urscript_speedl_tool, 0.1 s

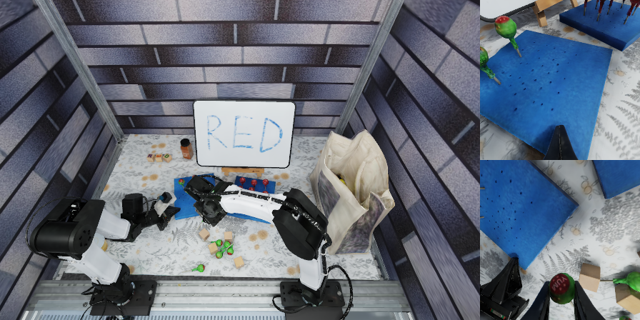R -126 782 386, -27 93 25, 70 37 -61, 25. L -256 843 435, 68 50 54, 60 5 -80, 0. Camera 873, 0 77 64, 100 0 0

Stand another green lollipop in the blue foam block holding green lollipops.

speedl(in_tool([0.038, -0.090, -0.001, 0.39, 0.23, -0.58]), a=5) # right
rq_move(255) # right
speedl(in_tool([0.000, 0.000, 0.000, 0.00, 0.00, 0.00]), a=5) # left
rq_move(255) # left
